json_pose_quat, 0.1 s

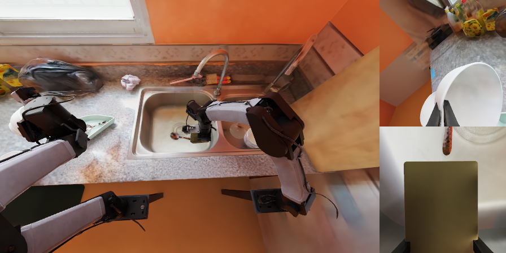R 317 -49 90, -1 -9 -100, 99 -12 0, 57. L 264 570 378, 15 98 -9, 76 -18 -62, 5. Camera 62 56 741, 44 -4 -90, -4 -100 2
{"right": {"position": [0.317, -0.049, 0.090], "rotation": [0.030, 0.749, 0.661, -0.036], "gripper": 0.057}, "left": {"position": [0.264, 0.570, 0.378], "rotation": [0.583, -0.689, -0.267, -0.337], "gripper": 0.005}}

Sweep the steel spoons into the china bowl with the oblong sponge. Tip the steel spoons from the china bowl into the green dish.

{"right": {"position": [0.322, -0.042, 0.090], "rotation": [0.029, 0.751, 0.659, -0.035], "gripper": 0.016}, "left": {"position": [0.281, 0.504, 0.349], "rotation": [0.536, -0.793, -0.138, -0.255], "gripper": 0.000}}
